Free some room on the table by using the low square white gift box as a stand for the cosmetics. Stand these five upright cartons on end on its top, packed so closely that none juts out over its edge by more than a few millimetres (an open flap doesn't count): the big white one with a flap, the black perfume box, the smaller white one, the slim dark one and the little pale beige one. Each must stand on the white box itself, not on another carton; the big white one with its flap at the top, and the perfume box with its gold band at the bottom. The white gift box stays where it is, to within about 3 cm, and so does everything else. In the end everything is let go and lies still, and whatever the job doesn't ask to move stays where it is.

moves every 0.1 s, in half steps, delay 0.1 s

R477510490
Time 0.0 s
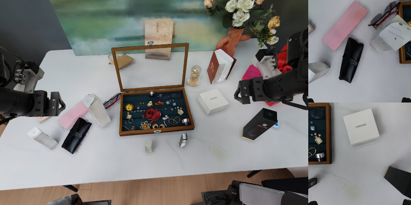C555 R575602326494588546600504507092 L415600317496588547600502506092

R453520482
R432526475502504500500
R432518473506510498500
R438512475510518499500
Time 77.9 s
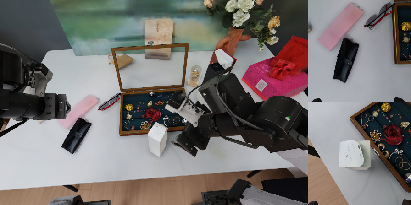C555 R516610298446580527550504587091 L422600315493586550600504508076

R490516503504508500500 L487506507492508493500
R490518503504506500500 L485506507492506493500
R490516503504506500500 L487506507494506494500
R490516505504506500500 L491506507494506494500
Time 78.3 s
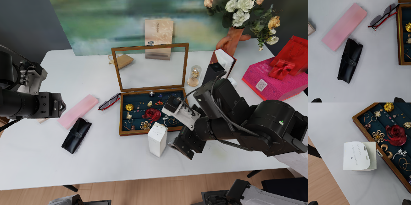C555 R514612297446580527550504586091 L418600316492587549600504508076

R490516503504504500500 L489506507494506494500
R490516505504504500500 L489506509494506494500
R494516506504504500500 L493506508494506494500
R496512506504504500500 L499506508494506494500
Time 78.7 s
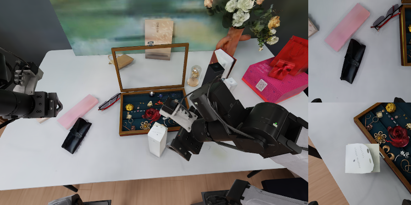C555 R513613297445579527549504587091 L415599316492587549600504509076

R498510506504506498500 L504506506494506494500
R500508504504506498500 L506506506494506494500
R500508504504506498500 L506508506494506494500
R502508506504506498500 L506508506494506494500
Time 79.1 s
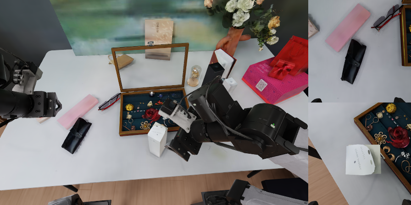C555 R512614297446579528550504587091 L415599316493587549600504508076

R502506504 L504508504494504496500
R502502504 L504504500496504496500
hold
hold
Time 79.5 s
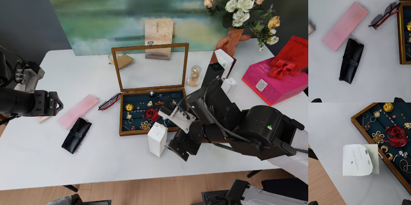C555 R512615297447579530552502586091 L415600317496588548600502506076

hold
hold
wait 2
R490520505
R479538512498498500500
